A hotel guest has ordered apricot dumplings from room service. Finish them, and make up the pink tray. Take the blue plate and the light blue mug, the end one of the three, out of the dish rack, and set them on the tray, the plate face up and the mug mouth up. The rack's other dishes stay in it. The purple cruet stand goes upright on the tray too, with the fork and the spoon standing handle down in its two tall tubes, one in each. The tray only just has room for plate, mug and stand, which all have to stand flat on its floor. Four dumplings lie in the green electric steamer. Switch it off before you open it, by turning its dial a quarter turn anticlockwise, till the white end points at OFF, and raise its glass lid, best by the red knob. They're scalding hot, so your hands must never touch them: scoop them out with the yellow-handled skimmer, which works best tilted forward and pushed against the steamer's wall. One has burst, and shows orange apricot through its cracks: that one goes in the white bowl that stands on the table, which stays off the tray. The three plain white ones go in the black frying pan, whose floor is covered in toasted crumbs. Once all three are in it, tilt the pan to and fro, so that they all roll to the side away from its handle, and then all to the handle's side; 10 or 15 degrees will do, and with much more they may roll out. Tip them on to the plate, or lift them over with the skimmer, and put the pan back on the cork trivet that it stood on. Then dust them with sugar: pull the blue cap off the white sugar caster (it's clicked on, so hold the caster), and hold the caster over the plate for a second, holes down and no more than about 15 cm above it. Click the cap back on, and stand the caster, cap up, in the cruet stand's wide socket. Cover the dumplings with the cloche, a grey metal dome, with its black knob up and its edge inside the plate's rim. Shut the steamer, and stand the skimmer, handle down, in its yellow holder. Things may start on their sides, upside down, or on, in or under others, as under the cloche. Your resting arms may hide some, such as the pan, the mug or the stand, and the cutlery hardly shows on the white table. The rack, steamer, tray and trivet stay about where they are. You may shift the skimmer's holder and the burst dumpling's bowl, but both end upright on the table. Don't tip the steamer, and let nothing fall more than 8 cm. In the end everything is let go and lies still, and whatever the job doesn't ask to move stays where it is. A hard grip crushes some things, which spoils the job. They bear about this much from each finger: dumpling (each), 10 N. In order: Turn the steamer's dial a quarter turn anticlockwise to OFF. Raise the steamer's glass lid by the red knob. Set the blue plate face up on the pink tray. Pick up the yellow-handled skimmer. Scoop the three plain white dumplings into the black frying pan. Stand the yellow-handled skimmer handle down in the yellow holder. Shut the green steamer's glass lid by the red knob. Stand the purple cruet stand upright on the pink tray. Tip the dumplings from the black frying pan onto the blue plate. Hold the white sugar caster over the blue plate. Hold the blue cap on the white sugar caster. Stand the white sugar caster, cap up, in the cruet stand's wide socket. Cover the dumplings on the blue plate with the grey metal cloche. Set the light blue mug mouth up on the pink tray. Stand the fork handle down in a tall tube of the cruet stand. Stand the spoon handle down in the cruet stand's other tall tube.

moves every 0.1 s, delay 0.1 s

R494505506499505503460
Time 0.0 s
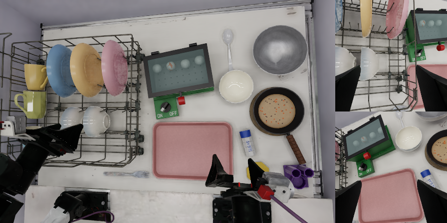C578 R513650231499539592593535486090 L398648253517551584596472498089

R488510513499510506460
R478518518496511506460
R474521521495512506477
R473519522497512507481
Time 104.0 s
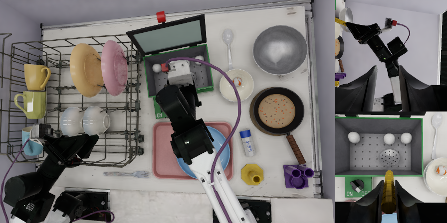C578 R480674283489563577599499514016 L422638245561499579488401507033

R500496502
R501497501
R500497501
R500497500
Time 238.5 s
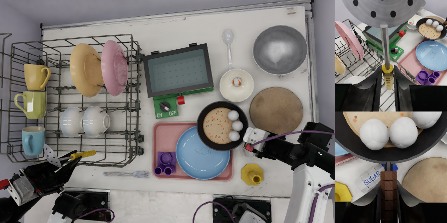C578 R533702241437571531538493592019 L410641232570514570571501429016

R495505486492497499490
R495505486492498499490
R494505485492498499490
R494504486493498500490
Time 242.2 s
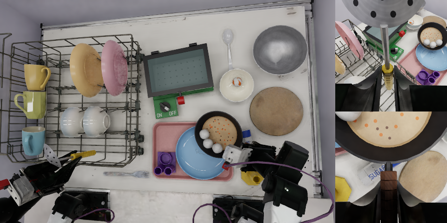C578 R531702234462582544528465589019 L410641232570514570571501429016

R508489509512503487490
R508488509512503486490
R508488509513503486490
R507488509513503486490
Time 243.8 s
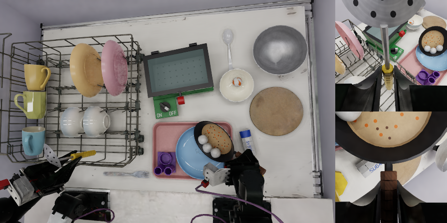C578 R526698229489576564505436576019 L410641232570514570571501429016

R507478510515508491490
R505479509514507491490
R508481510513508493490
R507483510512507495490
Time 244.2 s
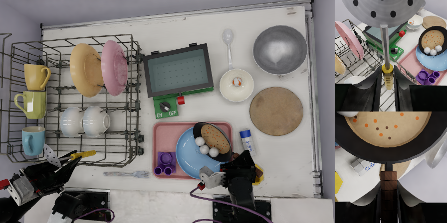C578 R524696228493572569500431572019 L410641232570514570571501429016

R506485509511506496490
R502485510510504497490
R502485510510503497490
R504486510509504498490
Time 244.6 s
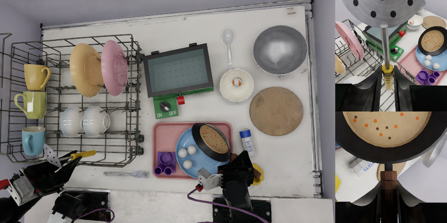C578 R523695228494570571498429570019 L410641232570514570571501429016

R506486510508505498490
R506486510508505498490
R506486510508505498490
R506486510508505498490
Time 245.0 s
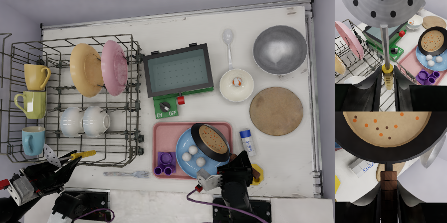C578 R523695228494569572497428569019 L410641232570514570571501429016

R506487510508505499490
R505488510507504499490
R502490508505503500490
R500494505503502501490
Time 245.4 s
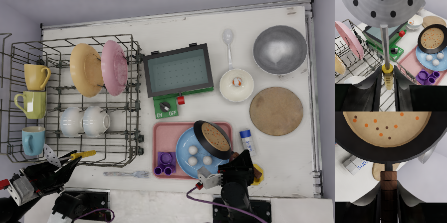C578 R524693229498566575498425566019 L410641232570514570571501429016

R500497503
R499498501
R498498500
R499499500
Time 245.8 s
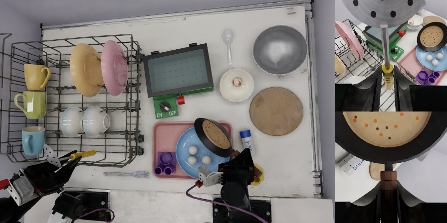C578 R525692231499564576499424564019 L410641232570514570571501429016

hold
hold
hold
hold
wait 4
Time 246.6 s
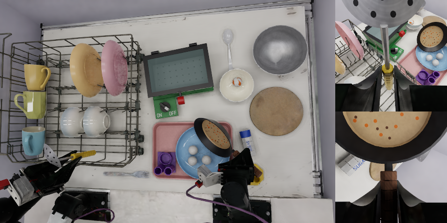C578 R524692231498565576499424565019 L410641232570514570571501429016

hold
R498496500499497501490
R497493500497494501490
R499485502496495502490
R501480503495495502490
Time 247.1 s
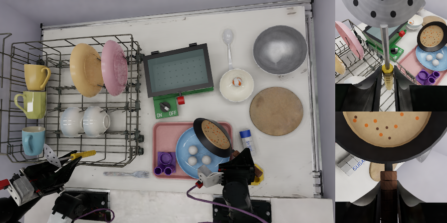C578 R525690231496565575500424566019 L410641232570514570571501429016

R504476504495497503490
R506475505496498503490
R506479504497498502490
R504483503498498502490
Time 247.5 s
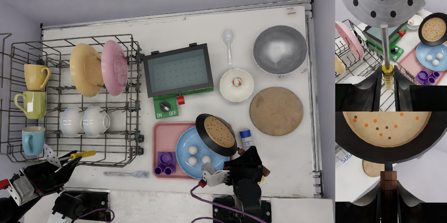C578 R528681234496567574505426567019 L410641232570514570571501429016

R500492500498497501490
R497498498498497501490
R496502498498497500490
R496502498498497500490
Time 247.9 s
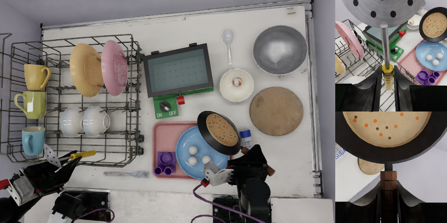C578 R529678234496567574506426567019 L410641232570514570571501429016

R497502498499497500490
R497501498
R497500498
hold
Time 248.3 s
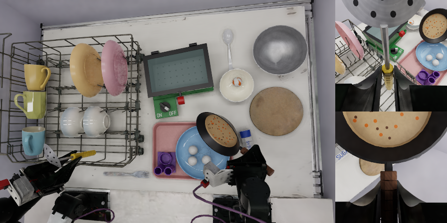C578 R528679234494568573505427569019 L410641232570514570571501429016

hold
hold
hold
hold
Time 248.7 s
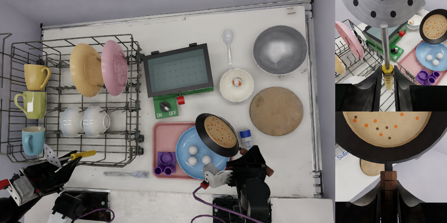C578 R528679233493568573504427569019 L410641232570514570571501429016

hold
R501500501498504504490
R502500502497506509490
R507497505495511513490
R512497507493515516490
R513497508493517518490
R513498508494517518490
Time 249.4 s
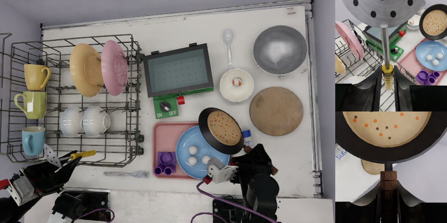C578 R532676236495571570520432570019 L410641232570514570571501429016

R512501506495517519490
R512503505495517519490
R512507504495517520490
R513509504496517520490
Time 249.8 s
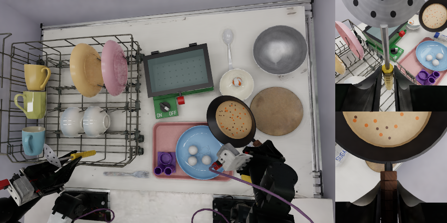C578 R538676238496574568543440568019 L410641232570514570571501429016

R513513502497517520490
R513516502497517520490
R513516503499517519490
R514517504499517519490
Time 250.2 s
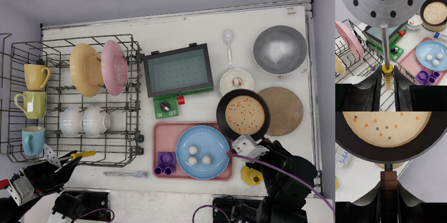C578 R544680238496576565564452560019 L410641232570514570571501429016

R514518504499518519490
R514520503499518520490
R514521503499518520490
R514521503499517520490
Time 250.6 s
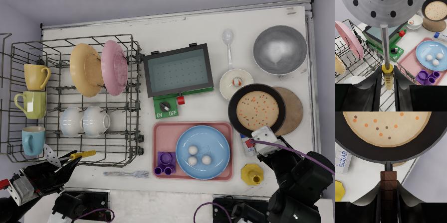C578 R550684238497577564581464547019 L410641232570514570571501429016

R514521504500517520490
R515520506501516519490
R516523507502516517490
R517526508503515516490
